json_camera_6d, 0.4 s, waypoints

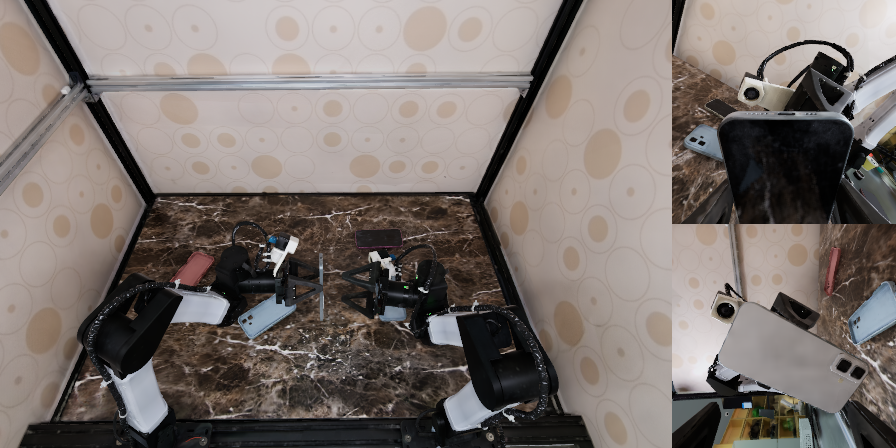R 27 145 805, -99 -10 11, 1 68 73, 94. L -45 130 816, 100 -1 4, 4 32 -95, 71. Camera 900, 1 -64 -77
{"right": {"position": [0.027, 0.145, 0.805], "rotation": [0.152, -0.727, 0.670, 0.011, 0.679, 0.734], "gripper": 0.094}, "left": {"position": [-0.045, 0.130, 0.816], "rotation": [0.003, -0.948, -0.319, 0.038, 0.319, -0.947], "gripper": 0.071}}

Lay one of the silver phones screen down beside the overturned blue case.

{"right": {"position": [0.030, 0.122, 0.818], "rotation": [0.126, -0.747, 0.652, 0.003, 0.658, 0.753], "gripper": 0.095}, "left": {"position": [-0.045, 0.129, 0.815], "rotation": [0.027, -0.436, -0.900, 0.031, 0.900, -0.435], "gripper": 0.052}}
